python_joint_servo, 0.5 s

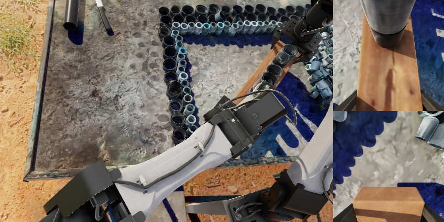R joints -29 132 112 -67 3 25, 399 -539 54, 3 -5 -100, -81 -58 1, 76. L joints -72 149 131 -33 -9 -15, 227 -299 55, 35 -53 -77, -82 -57 2, 76. Camera 79 12 605, 34 -22 -91, -26 -96 13
right.servo_j([-0.513, 2.297, 1.954, -1.166, 0.044, 0.435])
right.gripper.move(0.076)
left.servo_j([-1.255, 2.594, 2.285, -0.577, -0.165, -0.254])
left.gripper.move(0.076)

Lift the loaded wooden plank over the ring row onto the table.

right.servo_j([-0.507, 2.379, 1.927, -1.112, -0.015, 0.415])
right.gripper.move(0.063)
left.servo_j([-1.254, 2.642, 2.211, -0.483, -0.202, -0.248])
left.gripper.move(0.063)
